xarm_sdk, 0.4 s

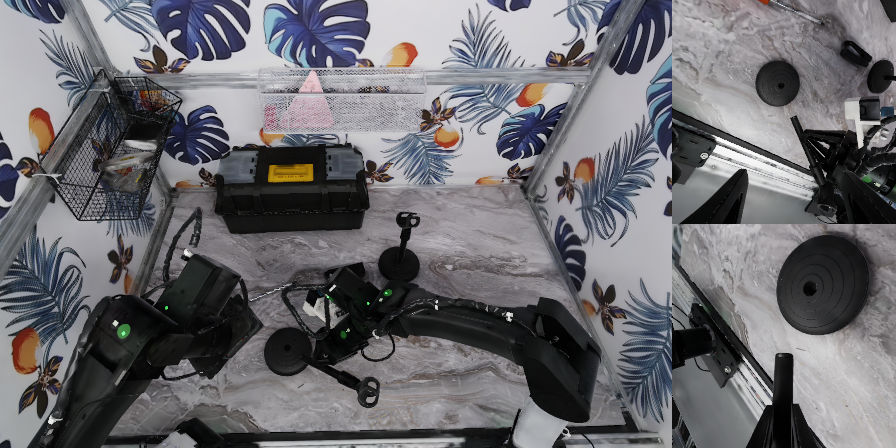R 169 82 114, -16 58 -80, 50 -65 -57, 14. L 149 207 271, 37 -23 -90, 57 -71 41, 66. Camera -118 54 883, 64 -1 -77, -2 -100 0
right.set_servo_cartesian([168.5, 82.1, 113.7, -144.5, -10.9, 29.9])
right.set_gripper_position(130)
left.set_servo_cartesian([149.0, 207.2, 271.2, 155.4, -7.8, 42.1])
left.set_gripper_position(613)

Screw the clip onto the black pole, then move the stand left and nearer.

right.set_servo_cartesian([184.4, 93.8, 122.1, -143.2, 5.7, 15.2])
right.set_gripper_position(0)
left.set_servo_cartesian([148.8, 207.3, 271.1, 155.4, -7.8, 42.1])
left.set_gripper_position(608)
